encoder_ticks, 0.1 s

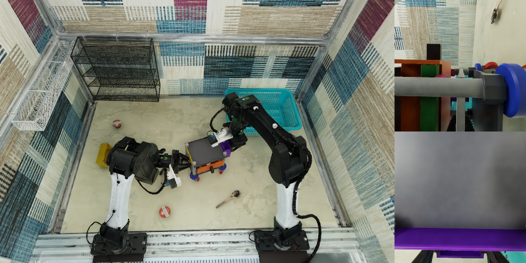R joints 23 117 108 -80 -8 -87, 357 -129 131, -5 13 -99, 94 33 -1, 54. L joints -19 130 42 89 76 90, 300 28 78, -8 -100 0, -1 0 -100, 6. Camera -168 33 982, 57 -3 -82, -2 -100 1
2309,3382,3280,1137,1963,1063,54,1828,3531,2522,3057,2907,3075,6

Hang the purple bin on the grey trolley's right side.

2284,3388,3362,1060,1965,1038,55,1828,3531,2522,3057,2907,3075,0
